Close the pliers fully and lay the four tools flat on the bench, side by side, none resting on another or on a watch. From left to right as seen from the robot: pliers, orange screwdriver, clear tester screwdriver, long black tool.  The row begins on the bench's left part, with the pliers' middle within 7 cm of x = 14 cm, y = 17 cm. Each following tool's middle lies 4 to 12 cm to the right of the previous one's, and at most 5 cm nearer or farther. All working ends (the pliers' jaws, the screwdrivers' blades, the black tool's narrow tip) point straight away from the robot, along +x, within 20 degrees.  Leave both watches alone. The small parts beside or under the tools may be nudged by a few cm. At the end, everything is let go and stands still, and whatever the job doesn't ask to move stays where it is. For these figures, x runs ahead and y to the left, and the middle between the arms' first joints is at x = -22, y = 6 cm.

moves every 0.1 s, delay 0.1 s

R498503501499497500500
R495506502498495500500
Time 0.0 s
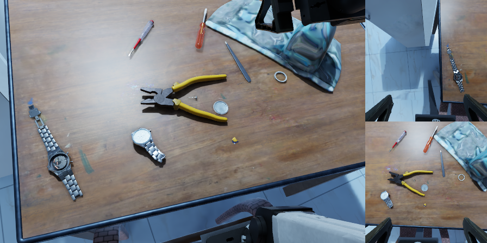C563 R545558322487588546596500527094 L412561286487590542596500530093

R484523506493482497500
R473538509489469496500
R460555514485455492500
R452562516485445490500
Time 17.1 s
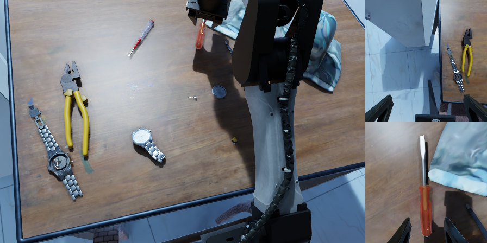C563 R530623387507597522598498478045 L412561286487590542596500530093

R499497499
R499497499
R500497500
R500497500
R500497500
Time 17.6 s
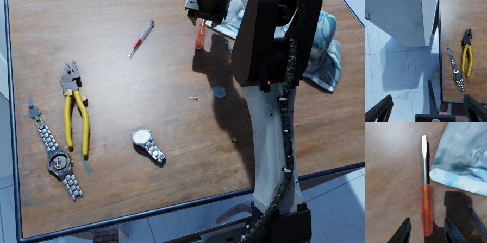C563 R530623387507597523598498478045 L412561286487590542596500530093

hold
hold
hold
hold
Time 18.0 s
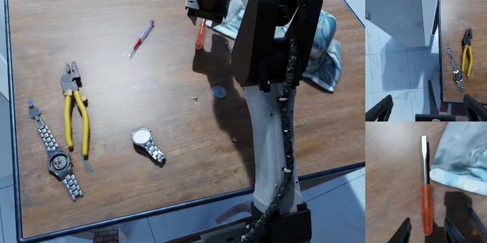C563 R530622387507597523598498478045 L412561286487590542596500530093

hold
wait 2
R499508505503498501500
R497516511506496502500
R498524506504497501500
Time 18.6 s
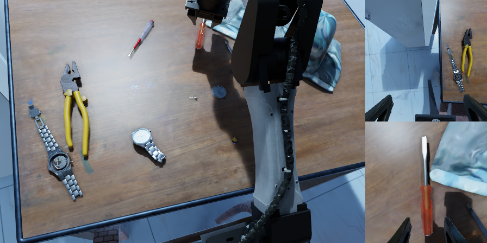C563 R530624387507597523598498479045 L412561286487590542596500530093

R498523502502497501500
R498512502502498501500
R498505502502498501500
R498501502
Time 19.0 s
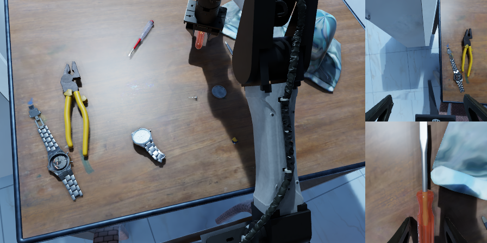C563 R530632386507597522598498480045 L412561286487590542596500530093

hold
hold
hold
R499500500501499501460
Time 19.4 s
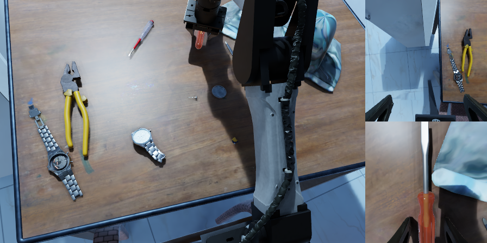C563 R530632387507597523598498480045 L412561286487590542596500530093

R499500500501499501460
R500500499500499501476
R500501498499500500482
R500501498499500500482
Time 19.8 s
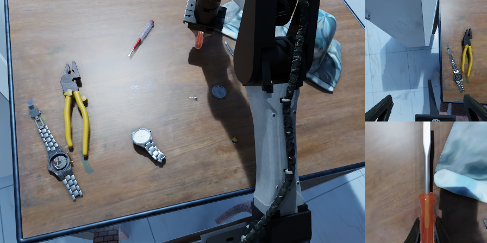C563 R530632387506597524598499481019 L412561286487590542596500530093

R500501499499500500482
R501501499
R501501499
R500500499
R500500499
R500485499501500501490
R500470500504500501490
R500453501507500502490
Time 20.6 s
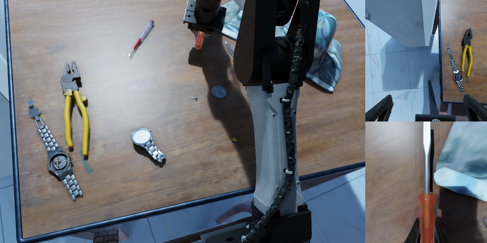C563 R530632386505597523598499482019 L412561286487590542596500530093

R500438503511500502490
R494438498510499502490
R489447492506498501490
R473470471498494499490
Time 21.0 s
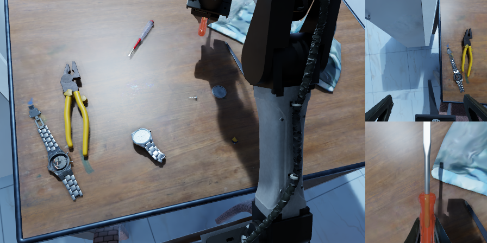C563 R529617386504595529598502482019 L412561286487590542596500530093

R459487454492491497490
R447494439493489498490
R443494433496488498490
R444491434501490500490
